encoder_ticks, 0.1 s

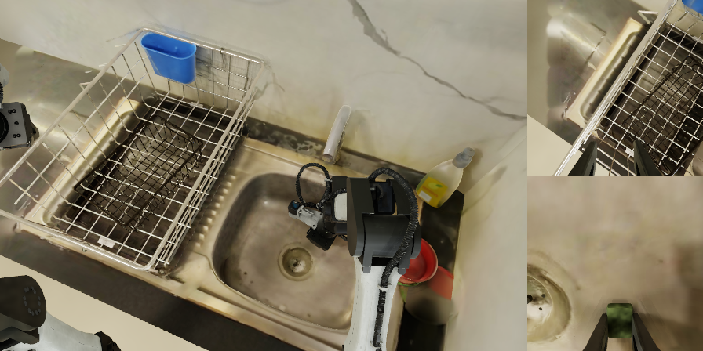R joints 1 132 63 -14 -12 -58, 368 -190 13, 12 20 -97, 86 -50 0, 21. L joints 26 98 118 -79 7 11, 359 385 459, 51 12 -85, 24 -97 0, 34. Camera 0 -60 948, 51 3 -86, 5 -100 0
2059,3554,2763,1893,1916,1387,21,2348,3159,3387,1152,2123,2168,34

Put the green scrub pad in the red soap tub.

2053,3516,2753,1861,1915,1380,16,2348,3159,3387,1152,2123,2168,34
